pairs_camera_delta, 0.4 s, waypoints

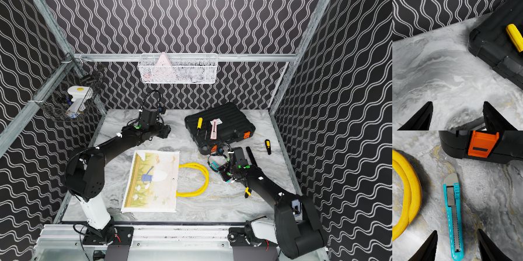R 135 192 892, -27 13 95, 84 -46 30, 47. L -168 -15 945, 29 -12 95, 92 30 -24, 59. Camera 882, 0 -62 -78

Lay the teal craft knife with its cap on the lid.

R: position x=-1 y=+2 z=-3 rotation rx=+1.6 ry=-1.2 rz=-1.3 grip=+1 | L: position x=+0 y=+0 z=+0 rotation rx=+0.0 ry=-0.1 rz=-0.1 grip=+1
